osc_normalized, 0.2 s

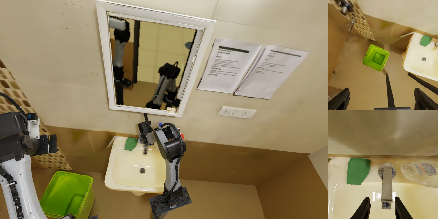R 407 -207 165, 49 -14 -86, -32 -95 -2, 37. L 275 269 519, 50 0 -86, -3 -100 -2, 93. Camera -146 18 1177, 57 -32 -75, -31 -94 16

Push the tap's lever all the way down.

[0.002, 0.000, 0.003, -0.006, -0.003, 0.009, 0.19, 0.000, 0.000, 0.000, 0.000, 0.000, 0.000, -1.00]
